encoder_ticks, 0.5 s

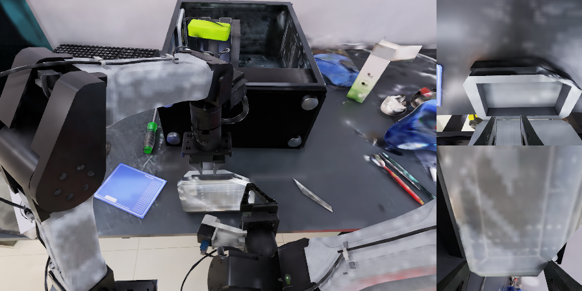R joints 87 72 13 -6 75 -25, 170 -69 85, 97 7 -24, 24 0 97, 79. L joints -38 107 85 -73 4 -37, 249 19 92, -12 0 -99, -2 -100 0, 27. Camera -67 10 564, 63 -3 -77, -3 -100 1
3043,2867,2200,1981,2898,1763,79,1613,3270,3013,1222,2095,1629,27

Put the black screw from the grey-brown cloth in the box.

3043,2867,2200,1981,2898,1763,70,1755,3114,2857,1258,2060,1791,45
